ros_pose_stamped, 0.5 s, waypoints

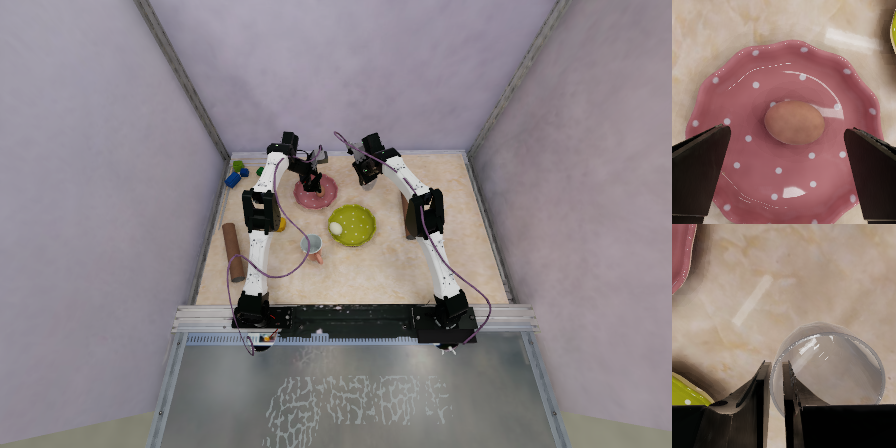R 541 -52 72, 41 38 -83, 64 -77 -4, 7. L 534 131 85, 12 -73 -67, -98 -20 3, 86. Camera -167 25 965, 49 3 -87, 1 -100 -3
right_pose: {position: {x: 0.5412, y: -0.0515, z: 0.0724}, orientation: {x: -0.900, y: -0.320, z: -0.271, w: 0.116}}
right_gripper: {position: 0.0068}
left_pose: {position: {x: 0.5342, y: 0.1308, z: 0.0849}, orientation: {x: 0.710, y: -0.574, z: 0.305, w: 0.270}}
left_gripper: {position: 0.0862}

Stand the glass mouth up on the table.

right_pose: {position: {x: 0.5389, y: -0.0502, z: 0.0676}, orientation: {x: -0.899, y: -0.328, z: -0.270, w: 0.104}}
right_gripper: {position: 0.0000}
left_pose: {position: {x: 0.5348, y: 0.1288, z: 0.0916}, orientation: {x: 0.705, y: -0.573, z: 0.313, w: 0.276}}
left_gripper: {position: 0.0864}
